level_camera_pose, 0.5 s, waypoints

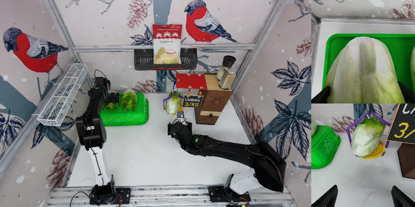R 120 712 462, -8 44 89, 100 -1 9, 86. L -317 734 676, -2 83 56, 100 -1 5, 91. Camera 884, -1 75 66, 100 1 0
R530678365492544589600499509086 L421684419498583556600499505091

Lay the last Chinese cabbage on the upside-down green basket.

L421684419497583556600500505093
